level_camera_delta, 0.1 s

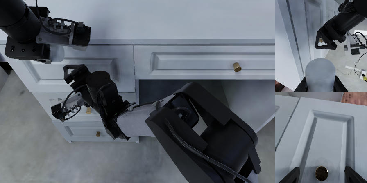R -200 453 397, -69 14 71, -19 -98 1, 80. L -206 295 337, -2 92 39, -1 39 -92, 40. Camera 321, 0 80 60, 100 0 0

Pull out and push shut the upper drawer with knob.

R495501504500500500460 L500500500500500500460
